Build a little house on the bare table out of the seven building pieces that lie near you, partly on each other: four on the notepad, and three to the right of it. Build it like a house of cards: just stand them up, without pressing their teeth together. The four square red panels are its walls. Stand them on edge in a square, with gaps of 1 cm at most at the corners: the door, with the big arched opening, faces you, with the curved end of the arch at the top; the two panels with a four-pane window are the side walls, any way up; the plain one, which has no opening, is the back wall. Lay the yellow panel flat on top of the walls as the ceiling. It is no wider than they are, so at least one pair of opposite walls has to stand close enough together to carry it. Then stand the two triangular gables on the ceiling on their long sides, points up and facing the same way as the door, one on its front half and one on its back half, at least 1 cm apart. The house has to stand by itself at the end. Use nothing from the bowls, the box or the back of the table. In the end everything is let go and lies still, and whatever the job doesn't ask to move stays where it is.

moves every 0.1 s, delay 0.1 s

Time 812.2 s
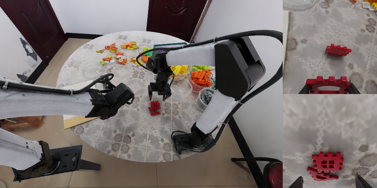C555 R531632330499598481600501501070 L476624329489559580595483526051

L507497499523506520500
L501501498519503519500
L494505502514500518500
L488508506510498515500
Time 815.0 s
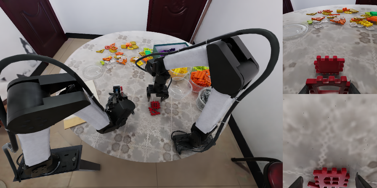C555 R529638332497599484600503500070 L477633338484524596599501517051

R503510495496500498500
R502510495497500498500
R502508496497500498500
R501504497
hold
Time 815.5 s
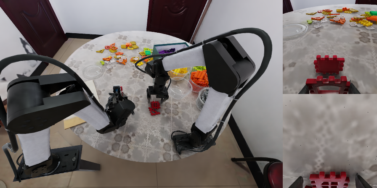C555 R530641330499598481600501500070 L478633338484524596599501516051

hold
hold
R500500500500501500495 L500502500
R500500500500501500495 L499504499499500501500
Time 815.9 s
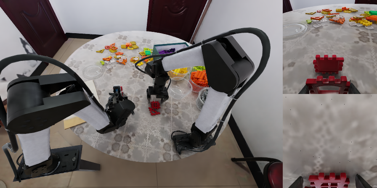C555 R530641330499598481600501500069 L478633338485524596599501516051

R500500500500500500494 L499505499
R500500500500500500494 L499505500
R500500500500500500494 L499505500
R500500500500500500494 L499503500
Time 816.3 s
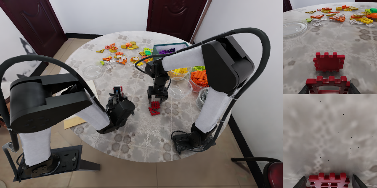C555 R530641330499598481600501500060 L477635337484525595599502515051

R500500500500500500494
R500500500500500500494
R500500500500500500494 L500500500500500500540
R500500500500500500494 L500500500500500500540
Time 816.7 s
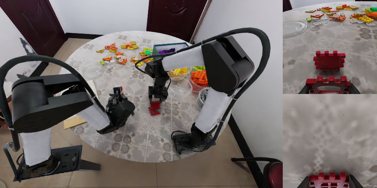C555 R530641330499598481600501500051 L477636337484525595599503515060

R500500500500500500494 L500500500500500500522
R500500500500500500495
R500500500500500500495
R500500500500500500507
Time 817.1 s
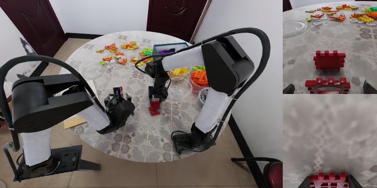C555 R530641330499598481600501500050 L477636337484525595599503515092

hold
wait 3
L502490502502500497500
L504480503504500495500
L505472503505500493500
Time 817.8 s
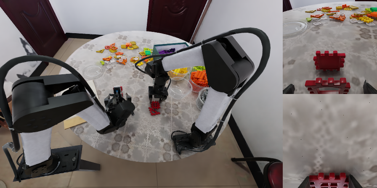C555 R530641330499598481600501500050 L477635337485525596599502515092

L505465504506500491500
R498492503503500502500 L506459504507500490500
R496485505506500504500 L505458503507500489500
R495478508508500506500 L507465495504500493500
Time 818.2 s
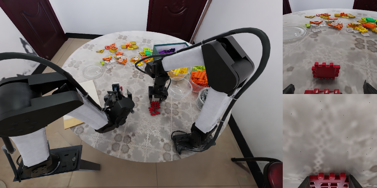C555 R530641330499598481600501500050 L479627338486522597599494515092

R494472509510500507500 L508473486502501498500
R489467512509499509500 L509479481499501500500
R486464513508497509500 L510481478498502500500
R478465521509494515500 L509481478495503500495
